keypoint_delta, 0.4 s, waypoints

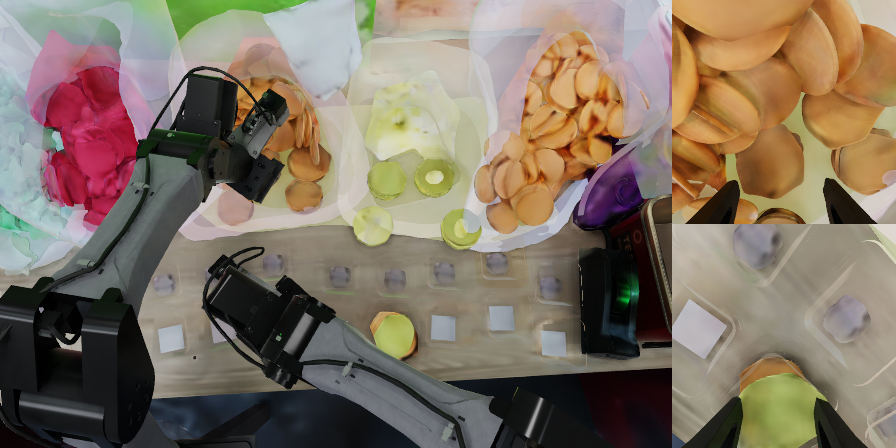R -98 719 61, -24 95 20, 65 0 76, 52. L -128 708 293, 23 91 34, 81 1 -58, 63. Camera 761, -1 96 27, 100 1 0

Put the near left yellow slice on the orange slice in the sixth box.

R499499499502500501494500495 L499505505505499498497501503
